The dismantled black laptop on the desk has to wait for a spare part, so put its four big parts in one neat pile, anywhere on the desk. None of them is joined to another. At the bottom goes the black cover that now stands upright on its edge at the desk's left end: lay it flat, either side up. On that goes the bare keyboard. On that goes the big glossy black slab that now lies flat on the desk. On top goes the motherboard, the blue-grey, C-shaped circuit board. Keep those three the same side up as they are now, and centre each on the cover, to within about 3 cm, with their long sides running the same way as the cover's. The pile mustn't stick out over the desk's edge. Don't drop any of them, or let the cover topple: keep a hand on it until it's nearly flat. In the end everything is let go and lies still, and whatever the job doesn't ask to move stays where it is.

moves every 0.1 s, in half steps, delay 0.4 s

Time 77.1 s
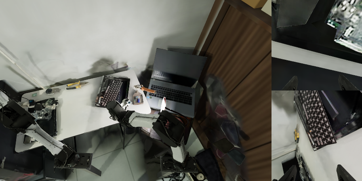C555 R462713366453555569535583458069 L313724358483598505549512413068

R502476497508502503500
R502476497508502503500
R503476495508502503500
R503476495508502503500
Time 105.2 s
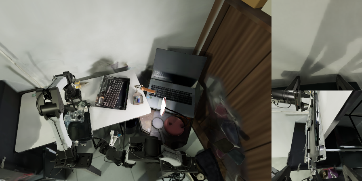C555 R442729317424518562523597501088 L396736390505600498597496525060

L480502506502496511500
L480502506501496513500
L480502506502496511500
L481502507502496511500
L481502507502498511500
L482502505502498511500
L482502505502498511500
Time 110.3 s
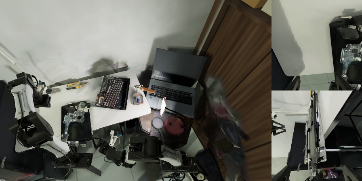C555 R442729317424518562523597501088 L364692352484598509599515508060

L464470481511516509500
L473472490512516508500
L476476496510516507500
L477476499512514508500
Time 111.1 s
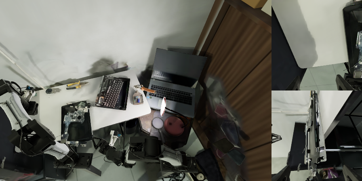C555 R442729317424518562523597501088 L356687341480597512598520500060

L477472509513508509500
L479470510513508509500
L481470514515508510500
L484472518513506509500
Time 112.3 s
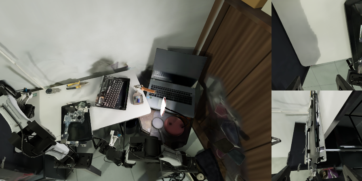C555 R442729317424518562523597501088 L355686338481597513598520497060

L484476521513504509500
L484476521513504509500
L484476521513504509500
L484476521512504508500
L482478520512504508500
L485484516510504507500
L488490511507502504500
L491492511507502504500
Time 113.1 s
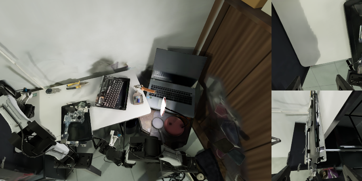C555 R442729317424518562523597501088 L355685339480597514598520496060

L491492511507502504500
L489492510505502503500
L489492510505502503500
L489492510505502503500
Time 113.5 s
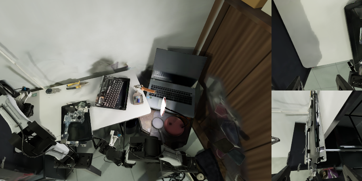C555 R442729317424518562523597501088 L354683340479596517598522496060

L491494511505500503500
L491494511505500503500
L491494511505500503500
R491502506502496501500 L491494511505502503500
R481504511502492501500 L491494511505502503500
R464506522502488501500 L492494509
R451506530502486501500 L490494508
R448508540500490500500 L490494508
R447514537499492497500 L490494508
R448520533501492496500 L493496507
R450524532500494493500 L493496507
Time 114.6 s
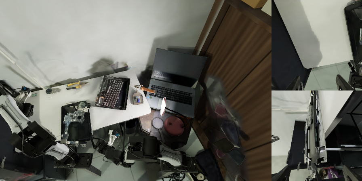C555 R437729320421516559521598502088 L354683340479596517598522496060

R460520529499494494494 L493496507
R468514527498496496494 L494496506
R482504517497496501482 L494496506
R491496511497498505485 L494498506
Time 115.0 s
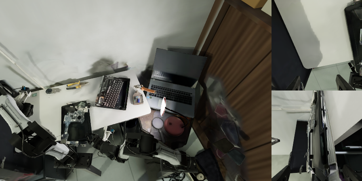C555 R428730325420514558519598502087 L353683340479596518597522496060

R496490507496498507476 L495498504
R498482506495498511484 L495500504
R496468507494498517476 L495500504
R496454507495500523484 L496500502
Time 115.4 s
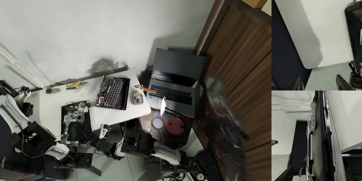C555 R425730327419514558518598502069 L353683340478596518597523496060

R496444507494500527476 L496500502
R496436507495500530484 L496500502
R496428507495500533477 L496500502
R494420506496500536485 L496500502
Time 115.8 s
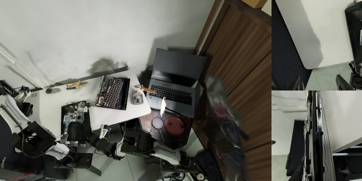C555 R425732327419516557519598499038 L353683341478596519597523496060

R496422507498500532481 L496500502
R497432508497502527482
R497434508497502527482
R497434508498502525482
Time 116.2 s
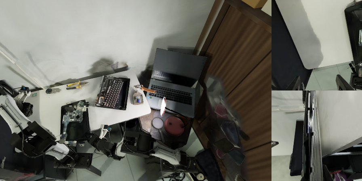C555 R425729327419512557513599497018 L353682341478596519597523496060

R499434509498502525490
R498434511499502523490
R498434511501502524490
R498434511501502524490
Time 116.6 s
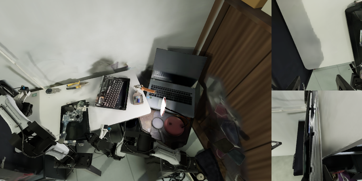C555 R425729327419512557512599496018 L353682341478596519597523496060

R498434511501502524490
R498434511499502523490
R499434509499502523490
R499434509501502524490
R498434511501502524490
R498434511501502524490
R498434511499502523490
R499434509499502523490
R498434511499502523490
R498434511501502524490
R498434511501502524490
R499434509501502524490
R498434511499502523490
R498434511499502523490
R498434511499502523490
R499434509501502524490
R499434509501502524490
R497436508501500524490
R497436508502500523490
R497428508501500524490
R499420509502500525490
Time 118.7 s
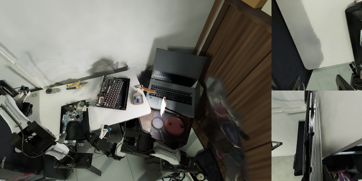C555 R425729327419512557511599495018 L353682341478596519597523496060

R500398514506500530490
R501378517508500536490
R502354523510502540490
R501334524513502546490
R502346523512502544490
R499350521512502544490
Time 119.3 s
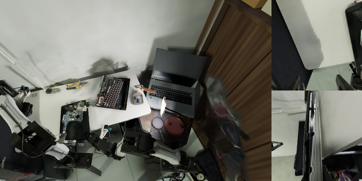C555 R425728327418511557510599495018 L353682341478596519597523496060

R497352515512502544490
R495352511512500544490
R495352511512500544490
R495352511512500544490
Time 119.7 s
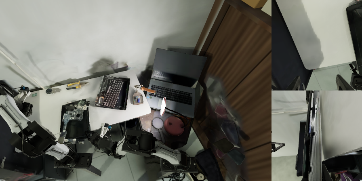C555 R426726329419511557510599495018 L353682341478596519597523496060

R495352511512500544490
R495352511512500544490
R495352511512500544490
R496356509512500544490
R497336512515500550490
R496338509515500550490
R495340508515500550490
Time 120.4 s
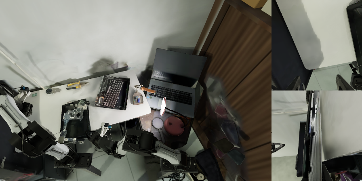C555 R426725329419512557511599494018 L353682341478596519597523496060

R496344507515500550490
R495348504514500548490
R495348504514500548490
R495348504514500548490
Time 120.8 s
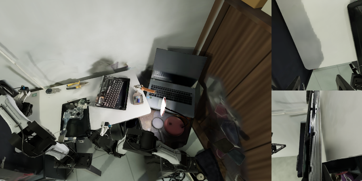C555 R426724330419511557510599495018 L353682341478596519597523496060

R495348504514500548490
R495348504514500548490
R495356504514500548490
R499352509516500549490
R505358515514500548490
R510364521515502546490
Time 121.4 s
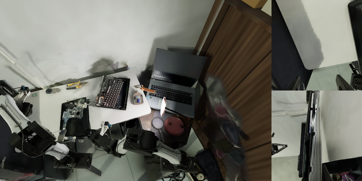C555 R426721330419509557508600495018 L353682341478596519597523496060

R525372531515504543490
R537376538516504541490
R555390548514506538490
R570408553514508533490
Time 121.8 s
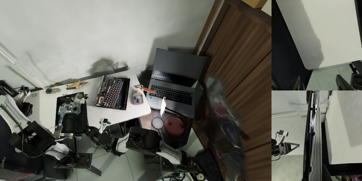C555 R426709332419499558498600499018 L353682341478596519597523496060

R559426541512506529490
R559436538512506525490
R560442537514504523490
R555442529514502523490
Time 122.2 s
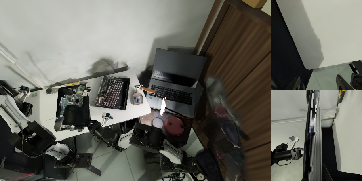C555 R432700341422492562491600502018 L353682341478596519597523496060

R557436533515500524490
R562430540517502525490
R557428533517502525490
R560426537517504525490
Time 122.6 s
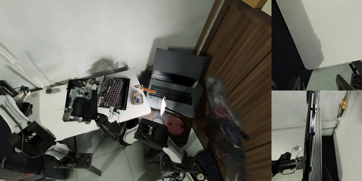C555 R443699351427492568493600503018 L353682341478596519597523496060

R561428538519504526490
R554430531520500525490
R559432534520502525490
R562434536519502522490
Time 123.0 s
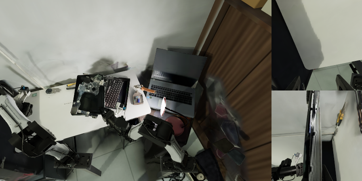C555 R452698359431492572493600504018 L353682341478596519597523496060

R555434529519502522490
R557436533519502522490
R558438536520502520490
R542442520520498520490
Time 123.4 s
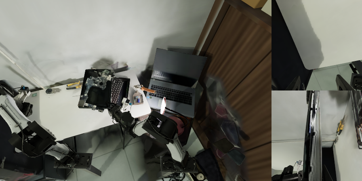C555 R461697367434491574493600506018 L353682341478596519597523496060

R539452521517498518490
R536460519515498517490
R530476512511496512490
R523490508508496510490
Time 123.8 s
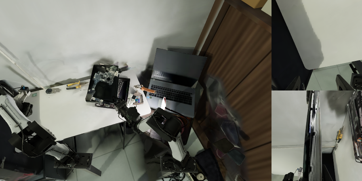C555 R472696376439492578494600506018 L353682341478596519597523496060

R512508503503496507490
R503524499499496504490
R494542494494494501490
R492562495491494496490
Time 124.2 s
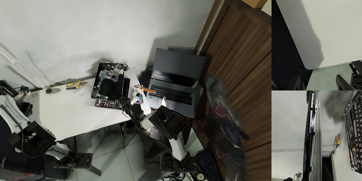C555 R476698380440493579496600505018 L353682341478596519597523496060

R491576496487494494490
R492584497486494493490
R492568497488496497490
R494550498489496498509
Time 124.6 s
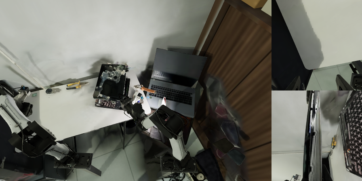C555 R477701381440498580499600502018 L353682341478596519597523496060

R493534500492498502500
R493520503493498503518
R492514505492498502516
R490518505484498495525
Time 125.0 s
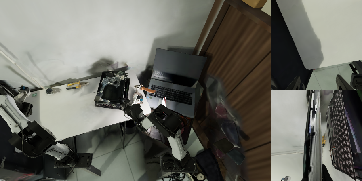C555 R477713380439511578508599492018 L353682341478596519597523496060

R492536505474500485516
R493560503465500477522
R496584499458500470513
R499602497456500469507
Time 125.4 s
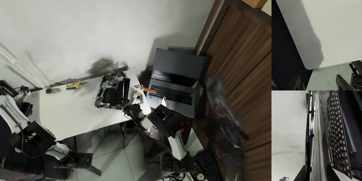C555 R476710380438510578507599493042 L353682341478596519597523496060

R502616494454500465513
R504618491452500464513
R505612489456500469506
R508604488459500471504
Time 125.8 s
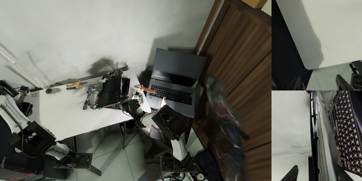C555 R474706382439519577513598486066 L353682341478596519597523496060

R510602485463500473500
R510600485465500477500
R511594483470500480500
R513588484472500484500
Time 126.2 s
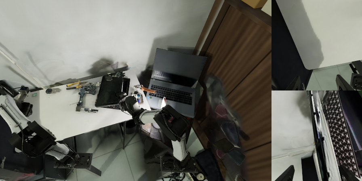C555 R473709383441530575520595478077 L353682341478596519597523496060

R513586484474502485500
R512584486475502486500
R510582485475502486500
R510582485475500486500
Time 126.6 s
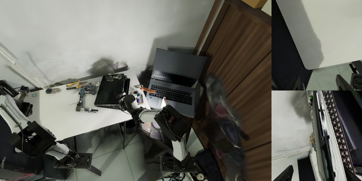C555 R473711383442535573523594474079 L353682341478596519597523496060

R510582485475500486500
R510582485475500486500
R510582485477500485500
R510580485477502485500
R509576487478502486500
R509574487480500487500
R506570487482500488500
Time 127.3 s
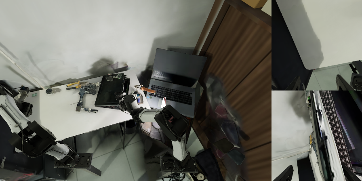C555 R473712383442536573524593473079 L353682341478596519597523496060

R508570488482500488500
R508570488482500488500
R508570488482500488500
R508570488482500488500
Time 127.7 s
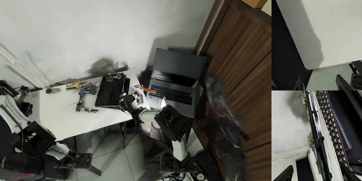C555 R474712383442537573524593472079 L353682341478596519597523496060

R508570488482500488500
R508570488482500488500
R508566488483500489500
R507560490485500490500
R505542492488500492500
R505528496493500496500
R504522498495500497500
R502522497
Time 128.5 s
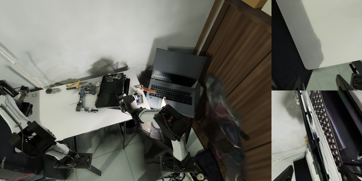C555 R474718382444543571527590467079 L353682341478596519597523496060

R502522497
R502520497
R502524497493500493500
R502526497489502491500
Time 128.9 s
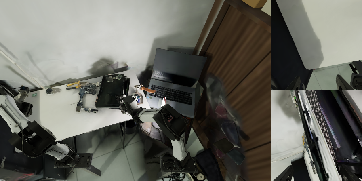C555 R474718381443544570527590466079 L353682341478596519597523496060

R502532497482502484507
R502536497476502477507
R505542496471500471508
R508548491466500468505
R516554482468500469500
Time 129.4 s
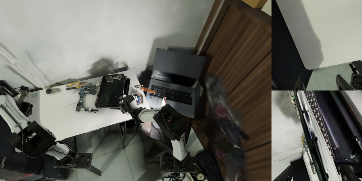C555 R474719382445548568530588462084 L353682341478596519597523496060

R525560473468502469500
R533560464470502473500
R535556461471502474500
R535548461475500476500
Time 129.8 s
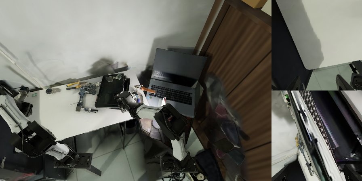C555 R473719383449559563537581454090 L353682341478596519597523496060

R533534464477500480500
R537534457480500480500
R544534450478500479500
R550532442480500480500
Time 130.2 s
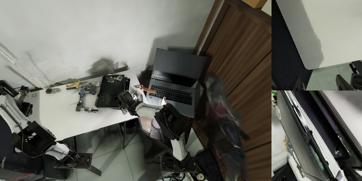C555 R476723379456570556544572446091 L353682341478596519597523496060

R553532437483500482500
R548520431489500488500
R543510427494500494500
R528490418506500502500
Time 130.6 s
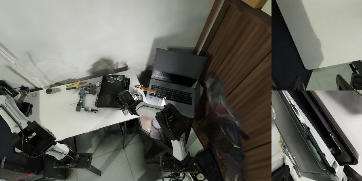C555 R478724376458574553547567442091 L353682341478596519597523496060

R511472409515500510500
R500456412525502516500
R498448420530504520500
R502454435528508519500
